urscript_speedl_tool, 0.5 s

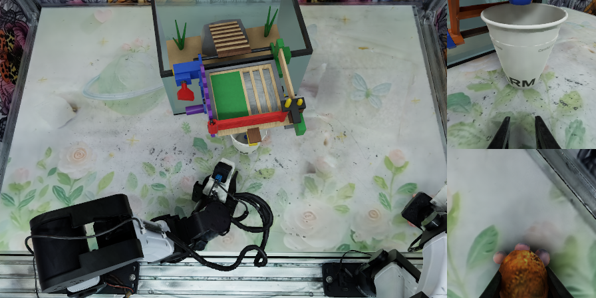R 450 829 152, 29 87 39, 79 2 -62, 41. L 0 806 233, 39 37 84, 91 0 -42, 28. Camera 844, -1 94 34, 100 2 0

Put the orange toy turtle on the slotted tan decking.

speedl(in_tool([0.044, -0.002, -0.084, 0.00, 0.00, 0.00]), a=5) # right
rq_move(156) # right
speedl(in_tool([0.000, 0.000, 0.000, 0.00, 0.00, 0.00]), a=5) # left
rq_move(180) # left
